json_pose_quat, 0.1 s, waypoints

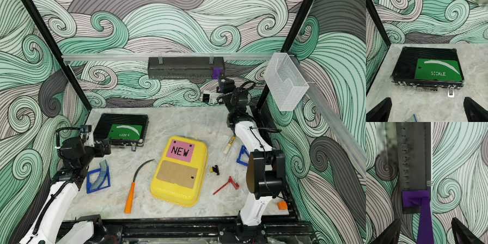R 569 -235 367, 96 26 5, -5 1 100, 64. L 338 324 228, 91 1 -42, 0 -100 -1, 91. Camera -126 -55 908, 64 0 -77, -1 -100 0
{"right": {"position": [0.569, -0.235, 0.367], "rotation": [0.445, 0.413, 0.552, 0.572], "gripper": 0.064}, "left": {"position": [0.338, 0.324, 0.228], "rotation": [0.004, -0.843, 0.001, -0.537], "gripper": 0.091}}

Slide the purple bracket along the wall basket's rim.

{"right": {"position": [0.569, -0.235, 0.366], "rotation": [0.445, 0.417, 0.550, 0.571]}, "left": {"rotation": [0.004, -0.842, -0.001, -0.539]}}
